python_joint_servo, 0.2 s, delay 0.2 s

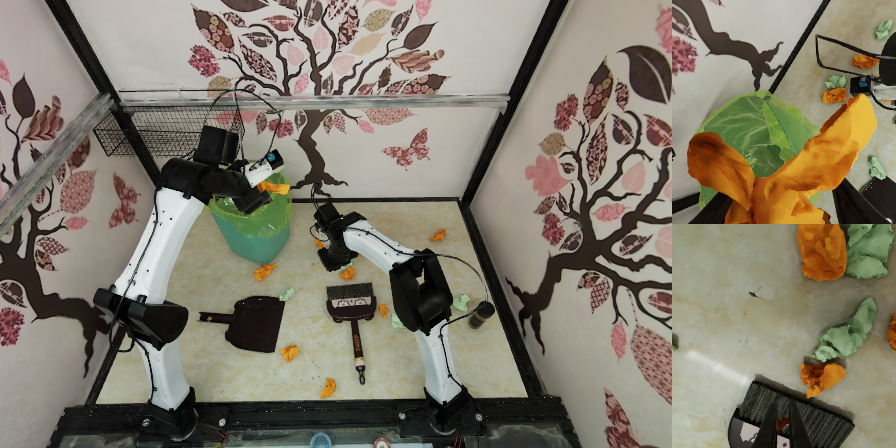R joints 32 122 102 -55 1 3, 399 -58 91, 21 12 -97, 49 -87 0, 10. L joints -19 112 137 -71 5 42, 448 126 360, 63 -30 -72, -74 -51 -43, 66. Camera -127 -53 901, 65 -1 -76, -2 -100 0
right.servo_j([0.559, 2.132, 1.776, -0.968, 0.009, 0.047])
right.gripper.move(0.010)
left.servo_j([-0.340, 1.947, 2.394, -1.238, 0.088, 0.730])
left.gripper.move(0.066)

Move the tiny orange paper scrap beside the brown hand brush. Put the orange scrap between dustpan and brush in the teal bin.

right.servo_j([0.730, 2.177, 1.663, -0.681, 0.012, 0.007])
right.gripper.move(0.002)
left.servo_j([-0.213, 2.218, 2.592, -1.178, -0.044, 0.405])
left.gripper.move(0.058)
